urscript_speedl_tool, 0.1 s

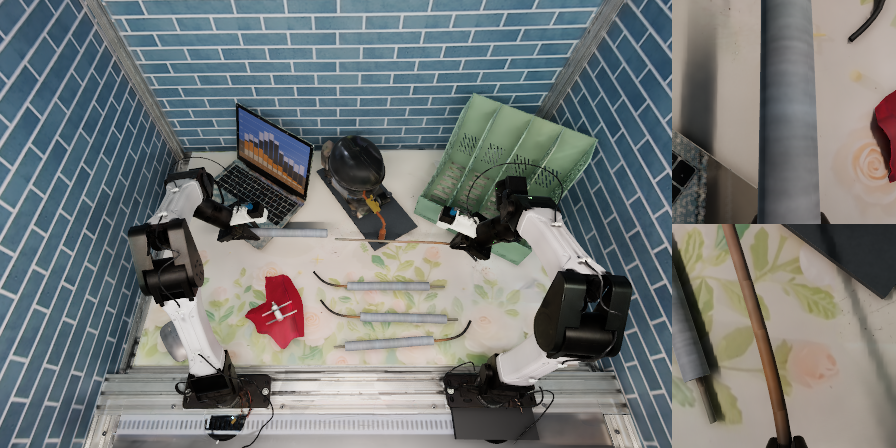R 290 809 419, -47 87 17, 35 1 94, 6. L -232 838 472, 65 76 -3, -6 1 -100, 18. Camera 935, -1 86 51, 100 2 0

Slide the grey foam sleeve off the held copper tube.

speedl(in_tool([-0.025, -0.001, 0.192, -0.02, 0.03, -0.16]), a=5) # right
rq_move(255) # right
speedl(in_tool([0.080, 0.012, -0.003, -0.04, 0.03, -0.04]), a=5) # left
rq_move(255) # left
